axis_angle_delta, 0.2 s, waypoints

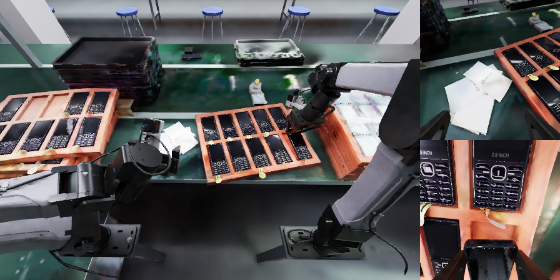R 357 -319 62, 8 12 -99, 24 -97 -10, 55. L 224 138 147, 89 -17 -42, -22 -97 -7, 89. Camera -70 -4 557, 61 1 -79, 1 -100 -1

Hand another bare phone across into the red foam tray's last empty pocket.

right position: -0.8 -0.9 -2.3; rotation: -0.91 0.41 -0.02 4.8; gripper: 4.9
left gripper: 9.0
